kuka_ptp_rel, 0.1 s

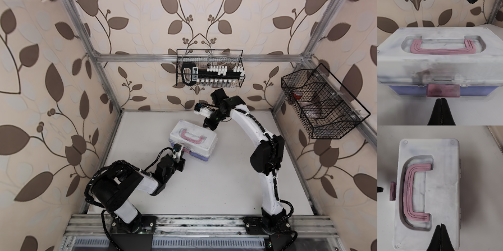R joints 25 127 129 -68 -19 -35, 441 -34 198, 21 46 -86, 90 -44 -2, 0. L joints -39 93 19 56 -11 -2, 322 89 107, 85 -43 -30, -46 -89 -1, 0. Camera -127 45 885, 64 1 -77, 1 -100 -1

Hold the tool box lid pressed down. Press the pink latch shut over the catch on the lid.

R: PTP_REL {A1 0.09, A2 0.66, A3 0.76, A4 -0.16, A5 0.04, A6 -0.01}
L: PTP_REL {A1 -0.67, A2 0.08, A3 0.19, A4 -0.16, A5 -0.61, A6 -0.13}
